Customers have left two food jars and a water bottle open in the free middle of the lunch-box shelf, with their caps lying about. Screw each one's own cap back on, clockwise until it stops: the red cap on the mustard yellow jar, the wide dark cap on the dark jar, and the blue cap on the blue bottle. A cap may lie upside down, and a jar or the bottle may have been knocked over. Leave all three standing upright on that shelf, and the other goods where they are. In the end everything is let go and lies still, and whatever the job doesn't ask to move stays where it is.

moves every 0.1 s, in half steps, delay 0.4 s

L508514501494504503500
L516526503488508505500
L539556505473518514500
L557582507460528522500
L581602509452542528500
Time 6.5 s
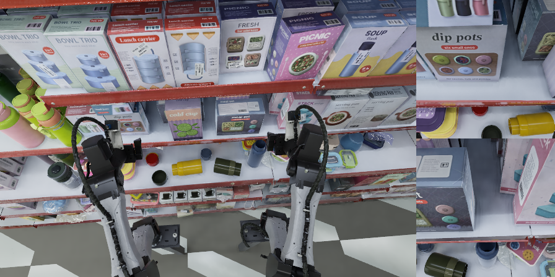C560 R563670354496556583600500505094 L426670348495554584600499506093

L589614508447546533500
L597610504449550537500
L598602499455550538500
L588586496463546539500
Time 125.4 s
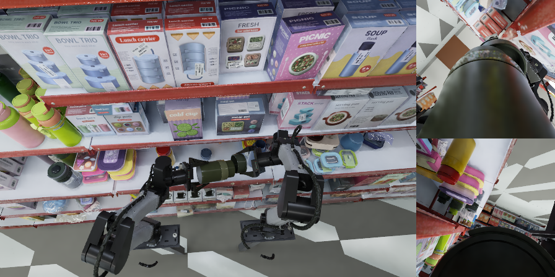C560 R529716345417555510516540410081 L498711333594524526498430571085

L501474516514496497490
L503474514514498497490
L503474514514498495490
L503474514514498495490
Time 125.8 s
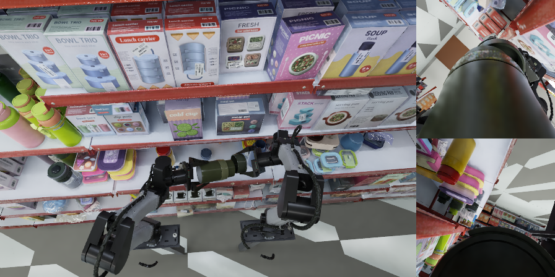C560 R529716345417555510516540410081 L498711334594523526498429571085

L503474514514498497490
L503474514514498497490
L503474514514498497490
L501474514514498495490
L501474514514498495490
L501474514514498497490
L501476514512498497490
L501478514512498497490
L501478514512498497490
L501478514512498497490
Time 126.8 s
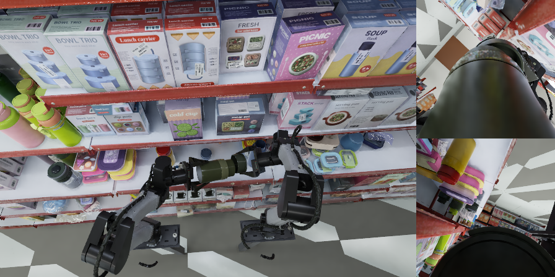C560 R529716345417555510516540410081 L498710334594523526498429570085

L501478514512498497490
L501478514512498497490
L501478512512498497490
L501484510510498497490
L501490506506498497490
L500494504
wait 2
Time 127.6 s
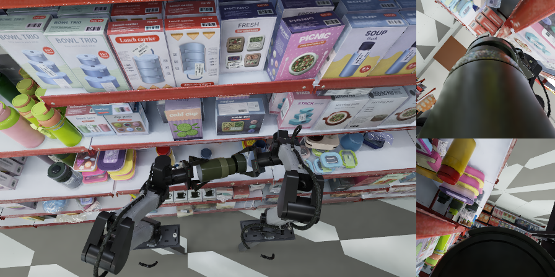C560 R529716345417555510516540410081 L498709335594521527497426568085

hold
hold
hold
hold
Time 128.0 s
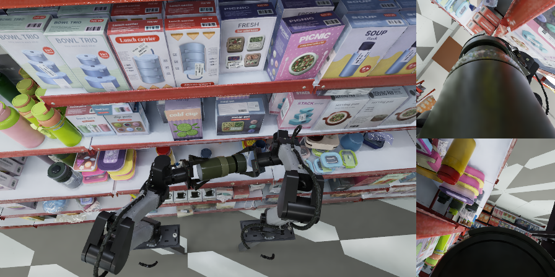C560 R529716345417555510516540410081 L498707335594520528496425566085

hold
L510502505506502499490
L521502512512504499490
L538502521514502499490
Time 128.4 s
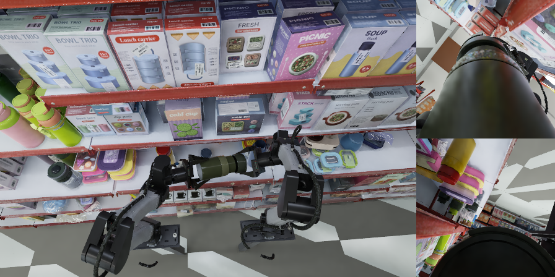C560 R529716345417555510516540410081 L498707336594520529496425566085

L548496526514498499490
R498496498 L555496527512496499490
R498496498 L554500523508496499490
L550504518504498500490
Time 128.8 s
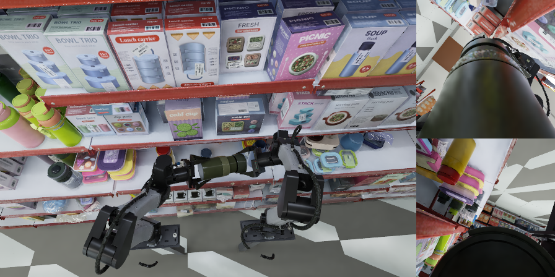C560 R529716345418556510517541410081 L501709337594519527497424565085

R493496495 L549506510500502500490
R485492487495496507490 L539502505539510511490
R476486482491494511490 L528498502580518521490
R470482477489492515490 L522494498615524532490
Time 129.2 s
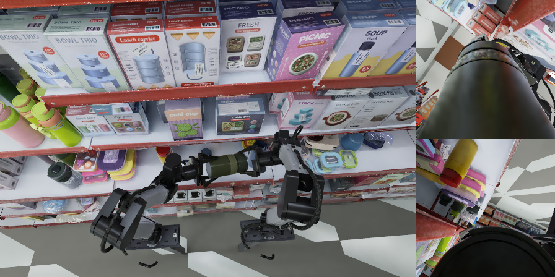C560 R530717346418557512516542411081 L508710339594519527498422562085

R467482473487492515490 L520494496636530538490
R467482473487492515490 L520494496648532541490
R467482473487492515490 L520494496652532543490
R467482473485492515490 L518492496654534543490
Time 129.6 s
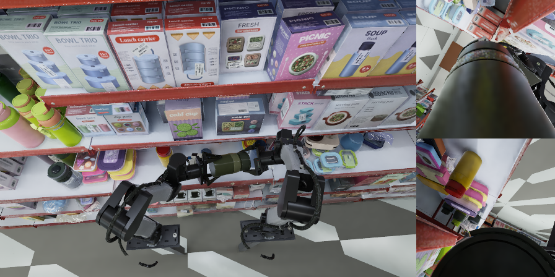C560 R533718349421560516516544412081 L511712341594519528505410543085

R467482473485492515490 L518492496656534542490
R469482471485492515490 L518492496656534542490
R469482471485492515490 L518490496658534544490
R472484476489494513490 L516490499656534542490
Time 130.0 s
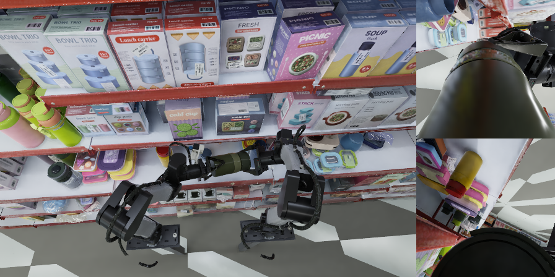C560 R533718349421560516516545412081 L511712341594519528526406479085

R474484478491494513490 L514488499656534540490
R474482478491494515490 L514486499656534540490
R474482478491494515490 L514484497654534541490
R474482478489494515490 L514484497654534541490
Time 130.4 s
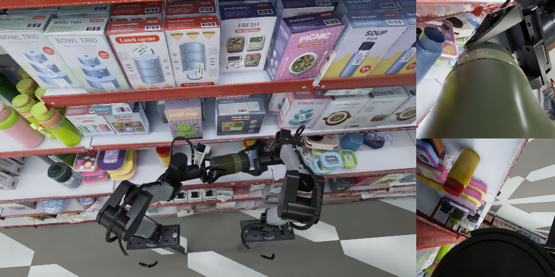C560 R532718348421560514516543411081 L512712340594521527534449421085

R474482478489494515490 L514484495654534541490
R474482478489494515490 L514484495654536541490
R472482478489494515490 L514482495654536541490
R472482478489494515490 L513484493654536541490
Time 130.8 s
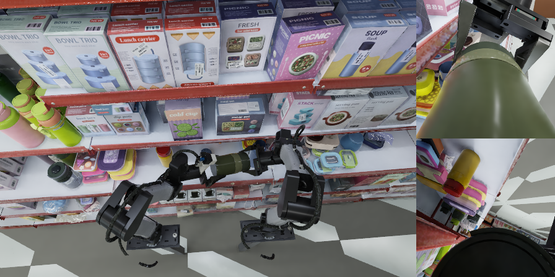C560 R532718348421560514516543411081 L512712341594521527526510404085

R472484476489494515490 L513484491656536542490
R473484472485494513490 L515486489660538544490
R476492460475496510490 L500500500500500500490
R480500452464498507490 L500500500500500500490
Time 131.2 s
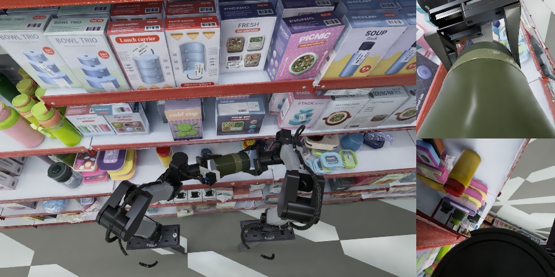C560 R532718348421559515516544412081 L512712341593522529505572430085

R480502452462500507490 L498502498494500499490
R478496458469498509490 L496498500
R478496460471498509490 L496498502
R478496460473498508490 L498498502
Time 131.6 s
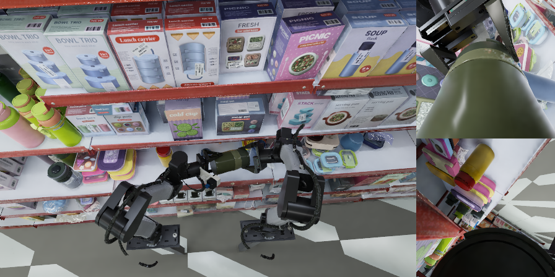C560 R531716351419555519517553417080 L511710343592521532496588453085

R479496462473498508490 L500498500502500500490
R479496462473496508490 L502500500
R479496462473496508490
R479494462473496508490
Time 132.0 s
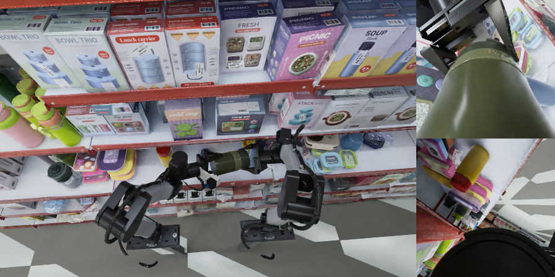C560 R532716350419557517517550415080 L511711342593521531496587450085

R477494462473496508490
R477494462475496508490
R477494462475496508490
R477494464475496508490
R477494464475496508490
R477494462475496508490
R477494462475496508490
R488498481486498505514
R500500500500500500514
R500500500500500500511
R507502505
R502490500501506494500
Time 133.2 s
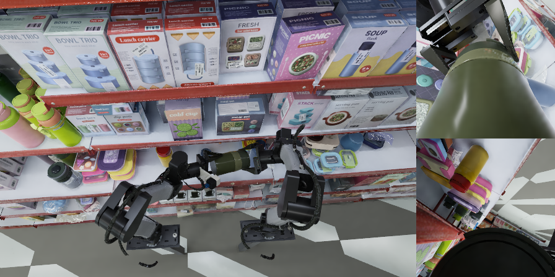C560 R532716350419557517517549415081 L511711342593521531497587450085

R497478494499512490500
R488476497501518486500
R480484502500524482500
R473504510502518482500
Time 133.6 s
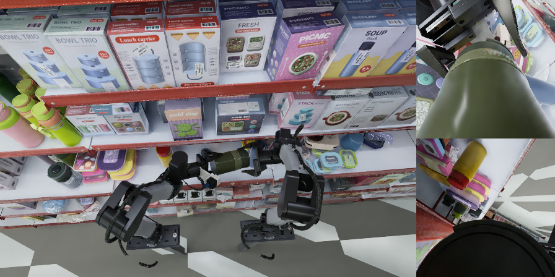C560 R531716349419556516517548414092 L511711343592521532497587451085

R470516519507514485500
R480532524501510488500
R492544523497510490500
R504536522495510490500
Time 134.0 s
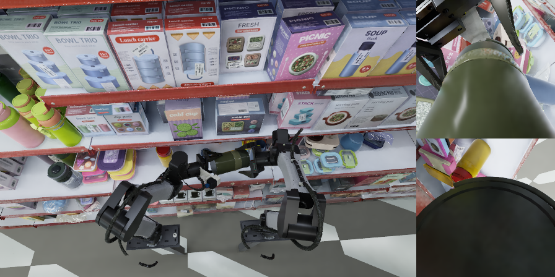C560 R525710345422559521515550415092 L511711343592521532497588452085

R508528519497508490500
R509520515497506490472
R509518513497506492472
R509518509497506492480 L498496502
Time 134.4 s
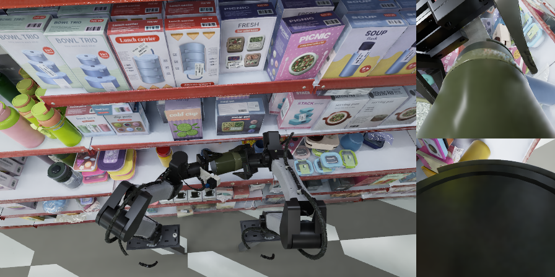C560 R521714346423560522515550415093 L511711343593521531496587451085

R509518509497506492480 L498496502
R509518509497506492480
R509518509497506492490
R509518509497506492490
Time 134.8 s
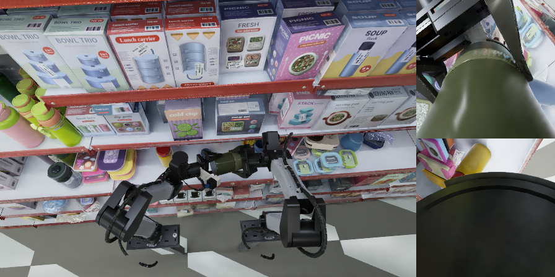C560 R521714347423560522515550415086 L512711343593522531496587451085

R509518509497506492490
R509518509497506492490
R509518509497506492490
R509516509497504492490
R509514509497504492490 L500496500
R511514507497504492490 L500494500
R511512507497504492490 L502494500
R511512507499506492490 L502492500
R511512507499506492490 L502494500
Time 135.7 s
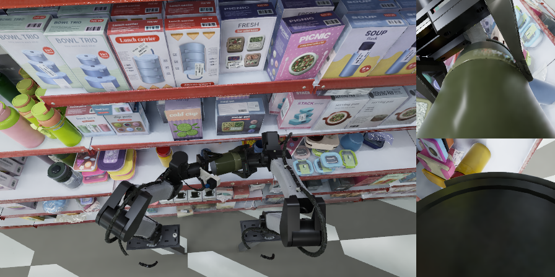C560 R521715347423560522515550415086 L511712343592522531496587451085

R511512507499506492490 L500492500
R511512507499504492490 L502492500502500498514
R511510509499504492490 L500492500502500498509
R511510509499504492490 L500492500502500498508
R509506507503502494490 L500496500
R508504505503500494490
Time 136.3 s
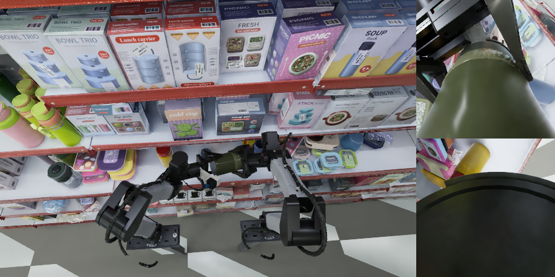C560 R521715347423560522514549414086 L511712343592522531496587451086

R507504505505500493490
R507504505505498493490 L483496489498502500500
R507504505505498493490 L464496477496506500500
R506502503505498493490 L442496461492510501500
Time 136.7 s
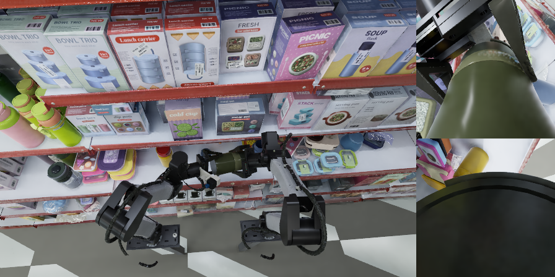C560 R521716347424561522513547412086 L511711343592522531496587451093

R506502503506496495490 L428500454490510503500
R513520509516496480490 L429498468494502503500
R517536515525496468490 L432496486498494502500
R523554538547496446490 L457524486489496507500
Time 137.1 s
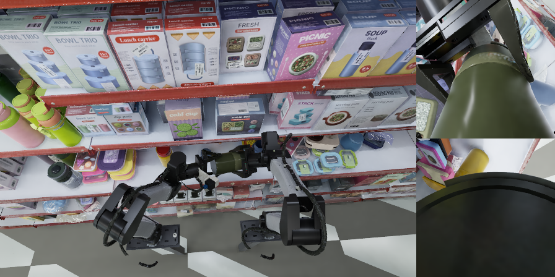C560 R521716347425562523512546412086 L508709340593520529496587452094

R530554570570498428490 L478556482475500510500
R532554586579496419490 L492570481469502513500
R533548598581498419490 L492570483469500511500
R527536600576498423490 L493568485469500511500
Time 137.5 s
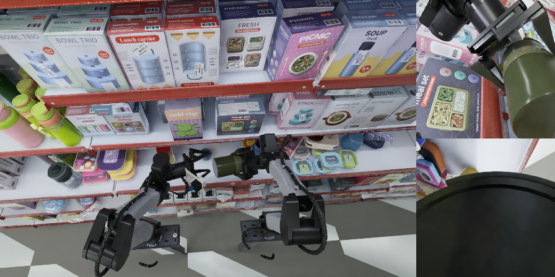C560 R524724346434571523517545412086 L498699340594512533501593463094

R523530598572500425490 L493566487469498511500
R519514597568502430490 L493564487471498511500
R516498595569502436490 L493564489471498511500
R516482595569504438490 L493564489471498511500
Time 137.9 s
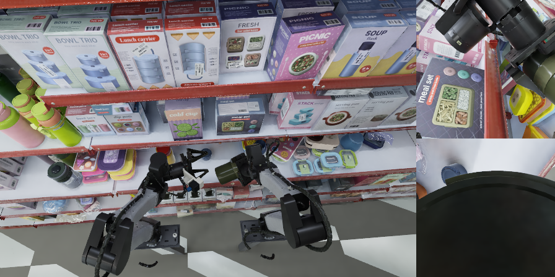C560 R528743349470586541546551427086 L497699339594512532501593463094

R516474591569506438490 L493562489471498511500
R513470583568504432490 L493564489471498511500
R511468575566504428490 L493564489471498511500
R504486570553496421490 L493562489471498511500
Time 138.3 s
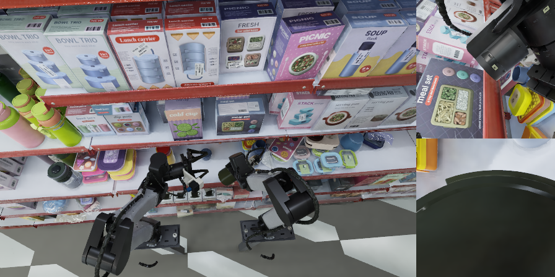C560 R530753353496584554565544437086 L497699339594512532501593463094

R494504567539488416490 L493562489471498511500
R482516588526486433490 L493562489471498511500
R473520601516486450490 L493562489471498511500
R477500602516494473490 L493562489471498511500
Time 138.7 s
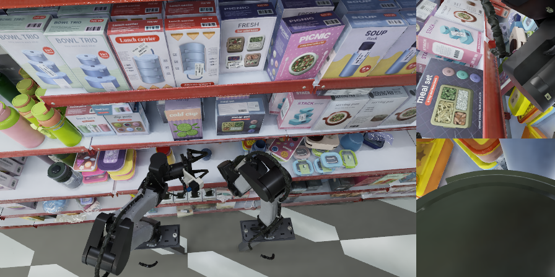C560 R533760358524566571583524450086 L497699339594512532501593463094

R486484596517502486490 L493558489473498508500
R498482564517504492490 L493556489475498508500
R502492542514504495490 L493554491475498508500
R504502526512502495490 L493550493477498508500
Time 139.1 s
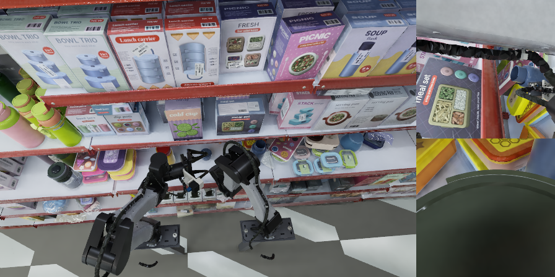C560 R530770366533556575591501459086 L497700339594513532500592462094

R502504524512504495490 L493548493477498508500
R498500528514504499490 L493548493477498508500
R497498530514504501490 L493548493477498508500
R498508522510502499490 L493548493477498508500
